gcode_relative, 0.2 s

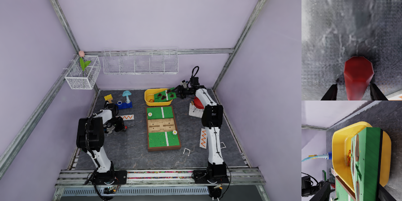R 592 -143 114, 33 81 -48, 1 -52 -86, 57. L 325 263 15, 8 -31 -95, 94 33 -3, 45. Camera -118 54 877, 64 0 -77, -1 -100 -1

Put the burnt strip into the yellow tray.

T1 G91 G1 X-0.7 Y0.2 Z0.8 A0.3 B-0.1 C0.2 S72.3
T2 G91 G1 X-0.4 Y1.1 Z5.8 A0.0 B0.0 C0.0 S46.4
